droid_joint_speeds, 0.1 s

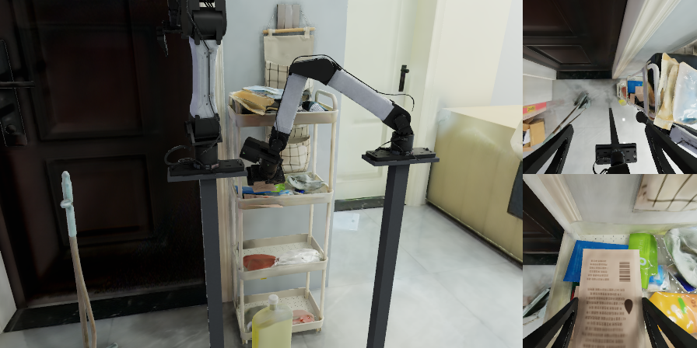R joints 68 149 75 4 40 61, 264 78 74, 69 1 -72, 0 -100 -1, 84. L joints 13 77 97 -84 7 11, 273 329 526, 45 -3 -89, -1 -100 3, 95. Camera -979 349 574, 92 -20 -34, -21 -98 0

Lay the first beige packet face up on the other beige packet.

[0.24, -0.35, -0.60, 0.02, 0.14, 0.29, 0.16, -0.13, -0.18, -0.23, -0.05, 0.29, -0.15, 0.05]
